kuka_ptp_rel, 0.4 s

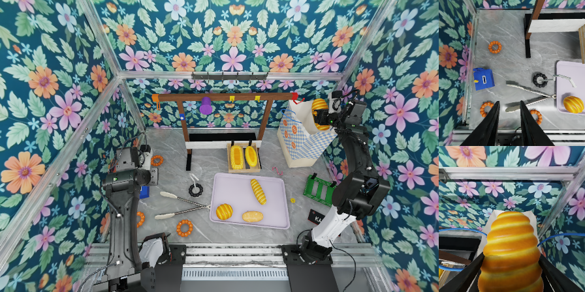R joints -19 105 103 -21 -23 -8, 541 -415 338, 92 10 -37, 10 -100 -1, 66. L joints 14 57 70 -68 10 10, 239 339 257, 56 0 -83, 0 -100 0, 31. Camera -127 72 901, 63 -1 -78, 0 -100 1

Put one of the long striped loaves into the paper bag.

R: PTP_REL {A1 0.10, A2 0.57, A3 -1.53, A4 1.97, A5 0.10, A6 0.03}
R: GRIP(61.8)
L: GRIP(30.6)
